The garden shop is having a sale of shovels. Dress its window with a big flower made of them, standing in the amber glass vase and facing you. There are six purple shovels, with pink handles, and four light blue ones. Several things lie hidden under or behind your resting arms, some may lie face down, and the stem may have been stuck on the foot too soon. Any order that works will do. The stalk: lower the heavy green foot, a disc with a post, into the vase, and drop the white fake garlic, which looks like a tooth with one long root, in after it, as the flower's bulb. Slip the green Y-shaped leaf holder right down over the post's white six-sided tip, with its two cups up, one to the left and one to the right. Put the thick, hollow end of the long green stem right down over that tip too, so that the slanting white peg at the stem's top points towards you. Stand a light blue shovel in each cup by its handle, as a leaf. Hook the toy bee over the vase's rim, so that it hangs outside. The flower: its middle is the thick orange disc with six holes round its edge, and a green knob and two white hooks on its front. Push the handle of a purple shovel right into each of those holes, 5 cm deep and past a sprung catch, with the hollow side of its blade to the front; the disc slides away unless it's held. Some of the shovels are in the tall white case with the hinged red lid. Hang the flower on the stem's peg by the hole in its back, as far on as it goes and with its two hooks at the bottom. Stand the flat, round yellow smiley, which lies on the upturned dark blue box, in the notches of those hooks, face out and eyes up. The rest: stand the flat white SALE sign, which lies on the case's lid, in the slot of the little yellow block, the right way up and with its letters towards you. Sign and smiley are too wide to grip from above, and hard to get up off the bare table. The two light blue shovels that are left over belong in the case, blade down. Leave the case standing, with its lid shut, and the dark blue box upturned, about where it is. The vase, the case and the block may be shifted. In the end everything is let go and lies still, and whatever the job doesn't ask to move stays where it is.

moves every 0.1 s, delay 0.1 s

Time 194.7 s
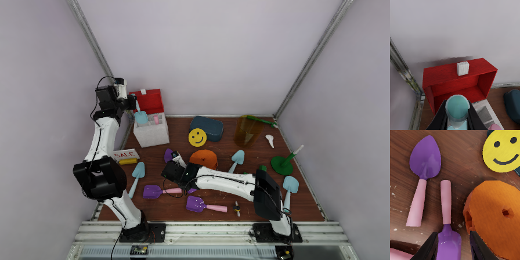C550 R485673327496579561585471543037 L415616406509532594600493493025

L500475505512502505490
L500475505512502505490
L499475505511501505490
L499476504510500504490
L499480503509500503490
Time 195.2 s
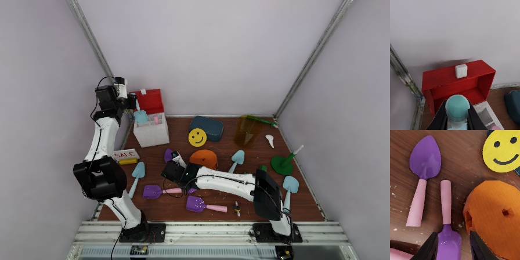C550 R485673327496579561585471543037 L415614406510529595600496491025

L499483502507500502490
L499489500504500501490
L500498498
L500502497
L500503497497499499490
